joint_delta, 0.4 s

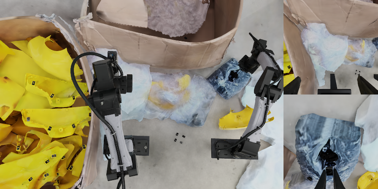R joints -15 164 119 -47 0 27, 467 -388 126, -3 1 -100, -67 -75 1, 11. L joints 13 76 98 -85 7 11, 268 305 617, 48 -1 -88, 0 -100 1, 92. Camera 58 195 1504, 17 1 -99, 3 -100 0

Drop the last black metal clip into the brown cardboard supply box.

R498473494489498500495
